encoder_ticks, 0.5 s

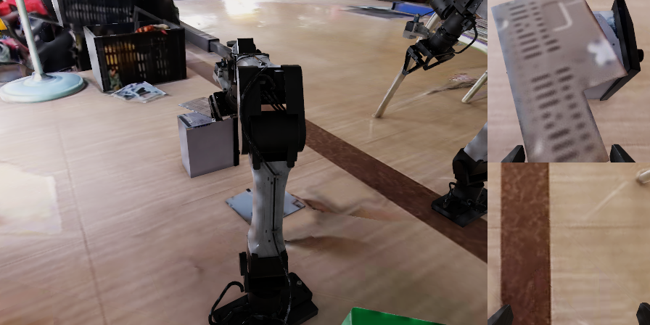R joints -12 76 98 -83 -5 -10, 276 -383 319, 49 -2 -87, -1 -100 1, 95. L joints -24 91 83 -39 -16 -15, 417 206 240, 70 0 -71, -4 -100 -4, 65. Camera -335 581 611, 73 -43 -53, -50 -87 0
1908,2911,3165,1101,1991,1930,95,1776,3083,2988,1599,1861,1876,65

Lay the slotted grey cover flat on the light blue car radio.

1908,2911,3165,1101,1991,1930,95,1811,3140,3065,1593,1908,1902,25
